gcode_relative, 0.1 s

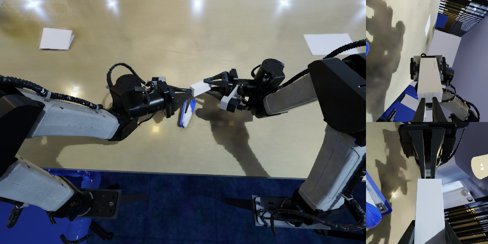R 369 -62 125, 6 100 -1, 34 -1 94, 31. L 328 0 139, 44 -88 -16, 32 -1 95, 9. Camera 38 -5 556, 41 4 -91, 4 -100 -2

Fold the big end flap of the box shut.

T1 G91 G1 X0.3 Y-0.3 Z0.0 A0.0 B0.0 C0.0 S20.2
T2 G91 G1 X0.0 Y0.0 Z0.0 A0.0 B0.0 C0.0 S8.8
